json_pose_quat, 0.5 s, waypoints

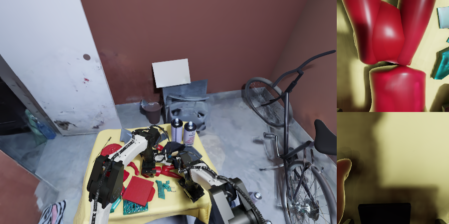R 223 -164 14, -3 -1 -100, -86 -50 3, 71. L 353 13 43, -12 -12 -99, -99 12 11, 89. Camera -63 -48 889, 69 -4 -72, -8 -100 -2
{"right": {"position": [0.223, -0.164, 0.014], "rotation": [0.011, 0.867, -0.498, -0.011], "gripper": 0.071}, "left": {"position": [0.353, 0.013, 0.043], "rotation": [0.086, 0.663, -0.744, 0.004], "gripper": 0.089}}

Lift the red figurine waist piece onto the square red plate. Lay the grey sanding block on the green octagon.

{"right": {"position": [0.229, -0.161, 0.010], "rotation": [0.001, 0.868, -0.496, 0.000], "gripper": 0.070}, "left": {"position": [0.348, 0.015, 0.031], "rotation": [0.086, 0.666, -0.741, 0.003], "gripper": 0.088}}
